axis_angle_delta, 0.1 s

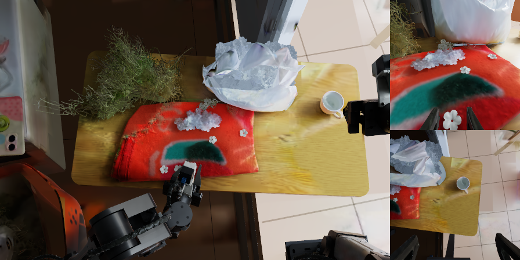R 277 -351 314, 48 2 -87, 2 -100 -1, 93. L 251 16 33, 88 -40 -25, -42 -91 -1, 34. Camera 4 30 1124, 31 -2 -95, -8 -100 0

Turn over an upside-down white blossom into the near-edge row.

right position: 0.0 0.0 0.0
left position: 0.0 0.0 0.7; rotation: 0.41 0.91 0.00 1.0; gripper: 3.4
